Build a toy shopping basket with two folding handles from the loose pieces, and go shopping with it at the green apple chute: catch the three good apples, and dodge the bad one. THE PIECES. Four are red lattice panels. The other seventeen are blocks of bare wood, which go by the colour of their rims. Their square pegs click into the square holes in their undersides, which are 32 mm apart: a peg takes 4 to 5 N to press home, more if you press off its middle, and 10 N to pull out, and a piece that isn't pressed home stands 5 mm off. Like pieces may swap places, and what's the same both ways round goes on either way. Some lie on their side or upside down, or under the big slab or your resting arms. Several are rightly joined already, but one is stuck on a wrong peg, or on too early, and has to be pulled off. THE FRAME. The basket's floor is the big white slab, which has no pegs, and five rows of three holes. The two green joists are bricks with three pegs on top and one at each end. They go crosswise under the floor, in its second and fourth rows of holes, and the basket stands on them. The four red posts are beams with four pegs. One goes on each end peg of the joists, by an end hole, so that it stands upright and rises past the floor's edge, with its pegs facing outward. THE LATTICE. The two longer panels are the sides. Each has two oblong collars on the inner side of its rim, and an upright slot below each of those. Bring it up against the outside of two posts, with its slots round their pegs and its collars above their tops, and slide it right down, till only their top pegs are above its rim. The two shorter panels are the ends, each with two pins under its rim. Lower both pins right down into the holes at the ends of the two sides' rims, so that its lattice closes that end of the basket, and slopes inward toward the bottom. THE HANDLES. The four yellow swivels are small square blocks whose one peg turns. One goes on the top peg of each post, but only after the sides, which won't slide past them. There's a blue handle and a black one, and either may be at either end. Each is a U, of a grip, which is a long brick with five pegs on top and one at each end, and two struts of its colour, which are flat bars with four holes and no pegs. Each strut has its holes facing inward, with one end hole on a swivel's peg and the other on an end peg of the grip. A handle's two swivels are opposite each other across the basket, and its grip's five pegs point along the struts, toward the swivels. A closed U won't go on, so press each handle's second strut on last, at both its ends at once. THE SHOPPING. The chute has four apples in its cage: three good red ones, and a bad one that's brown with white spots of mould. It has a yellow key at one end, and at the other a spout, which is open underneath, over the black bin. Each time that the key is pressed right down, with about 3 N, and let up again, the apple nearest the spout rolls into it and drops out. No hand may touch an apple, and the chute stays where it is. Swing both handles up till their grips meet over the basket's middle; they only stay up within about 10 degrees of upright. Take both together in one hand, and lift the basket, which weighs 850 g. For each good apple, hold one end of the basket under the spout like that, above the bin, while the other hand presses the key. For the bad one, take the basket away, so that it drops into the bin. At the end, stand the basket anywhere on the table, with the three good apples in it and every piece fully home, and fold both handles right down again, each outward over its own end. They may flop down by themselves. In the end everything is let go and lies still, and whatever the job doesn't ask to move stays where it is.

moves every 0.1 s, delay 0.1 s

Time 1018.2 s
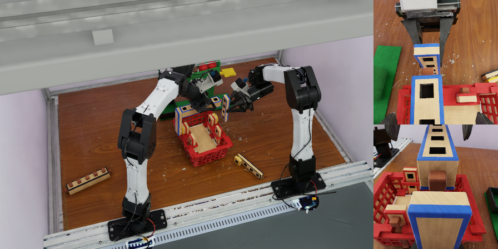C548 R543751502412529463461500592031 L528732491565569530538504408071

R497495499497500502490 L505519511498497501500
R496496499497500502490 L504518511498498501500
R496496499497500502490 L504518511499498501500
R496496499497501502490 L504517510
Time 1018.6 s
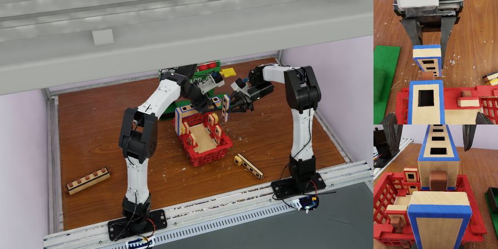C548 R543751502412529462461500592031 L529734492565569530538504408071

R496496499497500502490 L503516509498498501500
R496496499498500503490 L502514509498498502500
R497496499498500503490 L502514508498497502500
R497495499497500502490 L502513508498498502500
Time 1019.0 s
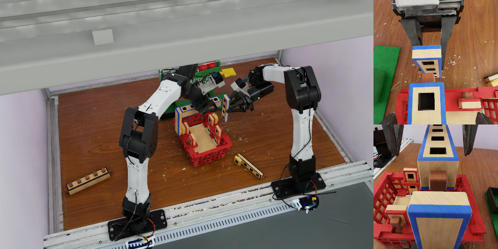C548 R543751502412529463461500592031 L530735492565569530538504408071

R496495499497500502490 L502512508499498501500
R496496499497500502490 L501511508
R496496499498500502490 L501511508
R496496499497500502490 L501512508498498501500
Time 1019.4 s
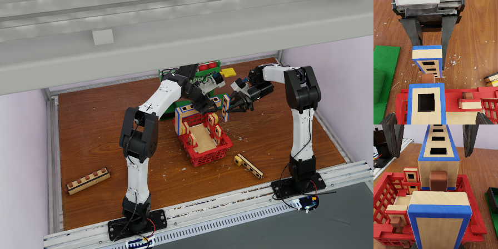C548 R543751502412529462461500592031 L530735492565570530538504408071

R496496499497500502490 L501512508498498501500
R496496499497500502490 L501512508498498501500
R496496500498500502490 L501512508498498501500
R496496499498500502490 L501512508498498501500
R497496500498501502490 L501510507
R497496500498501502490 L500504505
R497496500498501502490 L500499503
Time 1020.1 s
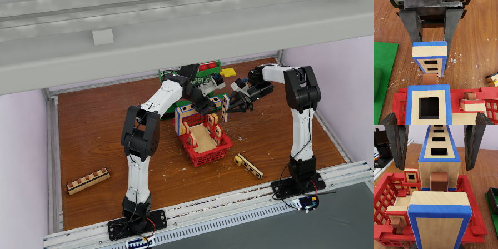C548 R543751502412528462461500592031 L530739494564571529539502408071

R498496500498501502490 L500497503
R498496499498500502490 L500498502
R498496499498500502490 L500498502
R498496499498500502490 L500498502
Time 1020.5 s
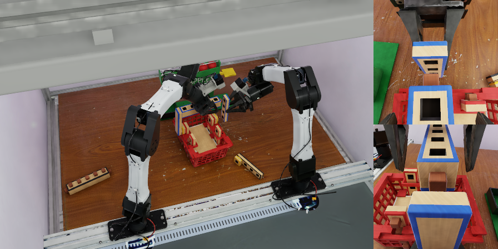C548 R543751502412528462461501592031 L530739494564571529540502408071

R498496500498501502490 L500498502
R497496500 L500498502
R497496500 L500498502
R498496500 L500498501
